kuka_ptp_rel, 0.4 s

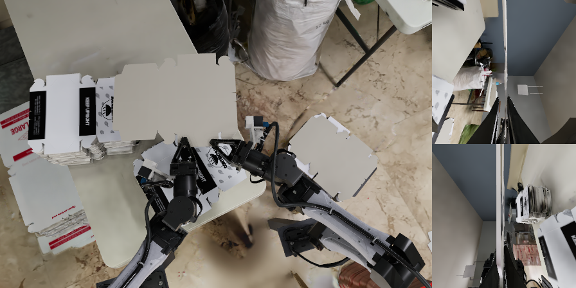R joints 30 71 42 28 -16 90, 330 -58 295, 68 73 -1, -1 -1 -100, 2. L joints -53 86 54 30 -39 -90, 352 16 291, 97 -25 -2, 2 -3 100, 12. Camera 165 -19 1028, 22 -5 -97, -28 -96 -1

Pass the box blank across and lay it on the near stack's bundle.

R: PTP_REL {A1 0.06, A2 0.07, A3 0.16, A4 0.07, A5 0.10, A6 0.01}
R: GRIP(0.0)
L: PTP_REL {A1 -0.01, A2 -0.07, A3 -0.08, A4 -0.33, A5 0.05, A6 0.13}
L: GRIP(28.3)
